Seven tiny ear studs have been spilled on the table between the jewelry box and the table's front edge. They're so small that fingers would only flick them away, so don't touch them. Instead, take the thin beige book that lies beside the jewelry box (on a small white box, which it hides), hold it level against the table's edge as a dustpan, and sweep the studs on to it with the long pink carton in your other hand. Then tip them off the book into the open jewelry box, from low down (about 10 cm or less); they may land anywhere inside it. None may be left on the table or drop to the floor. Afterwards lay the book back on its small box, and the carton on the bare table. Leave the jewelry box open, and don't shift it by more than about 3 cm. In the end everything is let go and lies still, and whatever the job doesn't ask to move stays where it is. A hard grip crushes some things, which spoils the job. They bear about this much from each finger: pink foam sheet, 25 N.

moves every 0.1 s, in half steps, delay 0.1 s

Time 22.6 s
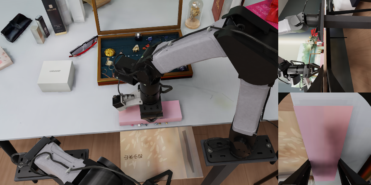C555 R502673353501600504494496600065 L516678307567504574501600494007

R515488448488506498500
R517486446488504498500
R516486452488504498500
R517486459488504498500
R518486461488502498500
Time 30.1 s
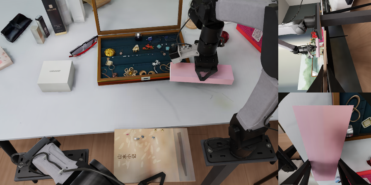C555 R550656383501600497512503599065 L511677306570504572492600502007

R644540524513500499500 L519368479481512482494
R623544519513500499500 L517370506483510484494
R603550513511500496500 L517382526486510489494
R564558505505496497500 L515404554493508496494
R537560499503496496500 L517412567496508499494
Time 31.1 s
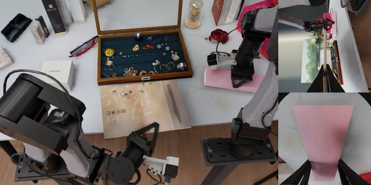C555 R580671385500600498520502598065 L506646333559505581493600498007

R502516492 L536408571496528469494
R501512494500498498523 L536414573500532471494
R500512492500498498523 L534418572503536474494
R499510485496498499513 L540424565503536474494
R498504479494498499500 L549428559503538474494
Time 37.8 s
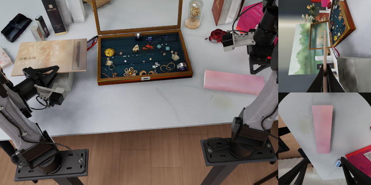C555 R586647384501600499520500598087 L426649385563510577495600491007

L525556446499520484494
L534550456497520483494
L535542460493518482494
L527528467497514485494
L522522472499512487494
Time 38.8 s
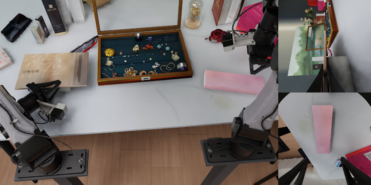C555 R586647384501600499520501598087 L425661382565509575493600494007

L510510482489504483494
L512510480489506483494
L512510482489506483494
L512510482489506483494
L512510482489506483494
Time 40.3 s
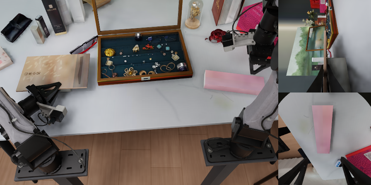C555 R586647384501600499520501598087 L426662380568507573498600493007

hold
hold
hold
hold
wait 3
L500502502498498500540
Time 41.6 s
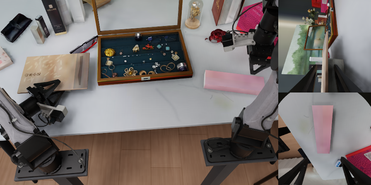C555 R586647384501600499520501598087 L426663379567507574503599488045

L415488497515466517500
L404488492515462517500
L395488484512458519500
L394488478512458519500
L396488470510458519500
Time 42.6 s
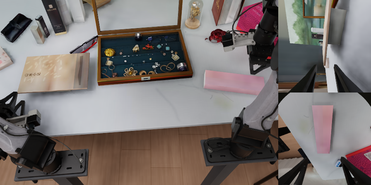C555 R586647384501600499520501598087 L390663368517507598510599491045

L430454463498470500500
L434442472496474499500
L446442483496482497500
L449444491498484500500
L452454496500488502500
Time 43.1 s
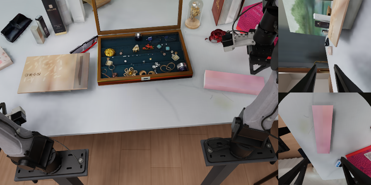C555 R586647384501600499520501598087 L379654362499509600515599492045

L458462497499490506500
L464468497500494510500
L468472497501496516500
L472478496501496516500
L474480497501496516500
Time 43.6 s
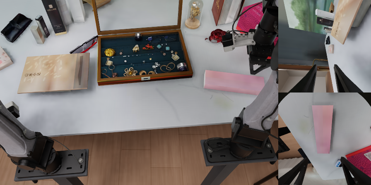C555 R586647384501600499520501598087 L377650362496510599521597491045

L472480496500496518500
L474478499502498521500
L478480499500498518500
L486484499501498516500
L490488500501500513500
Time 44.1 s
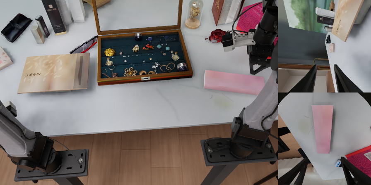C555 R586647384501600499520501598088 L375649361495510599519598492045

L494492499500500510500
L498496500501500506500
hold
hold
L504504501
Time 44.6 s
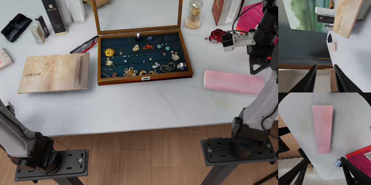C555 R586647384501600499520501598088 L373648361494509599512599492045

L504506501
L504506501
L504506501
L504506501
L504506499
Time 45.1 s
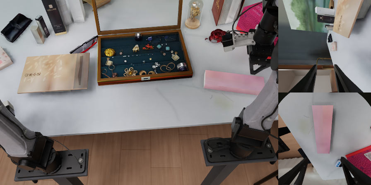C555 R586647384501600499520501598088 L373647361494509599512599492045

L504506499
L504504501
L504504501
L504502501
L502500500
hold
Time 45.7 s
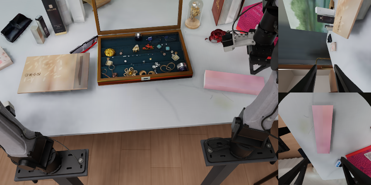C555 R586647384501600499520501598088 L373648361494509599514599492045

hold
hold
hold
hold
hold
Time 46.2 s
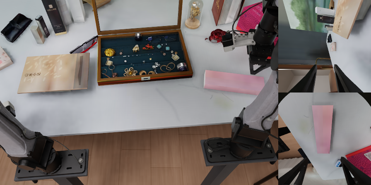C555 R586647384501600499520501598088 L373648361494509599514599492045

hold
hold
hold
hold
hold
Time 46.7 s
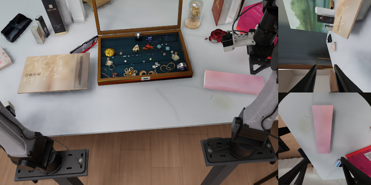C555 R586647384501600499520501598088 L373648361494509599514599492045

done
